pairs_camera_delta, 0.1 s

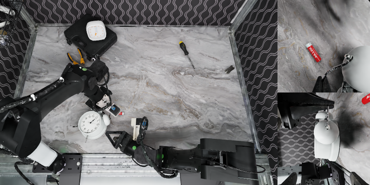R -104 176 724, -85 -33 40, 23 46 86, 81. L -137 68 799, 30 55 78, -63 73 -27, 5. Camera 852, 1 -37 -93

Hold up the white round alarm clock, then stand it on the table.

R: position x=-5 y=-3 z=+0 rotation rx=+0.0 ry=+0.0 rz=-0.2 grip=+1 | L: position x=+3 y=+1 z=-16 rotation rx=+0.2 ry=+1.6 rz=+0.0 grip=-5
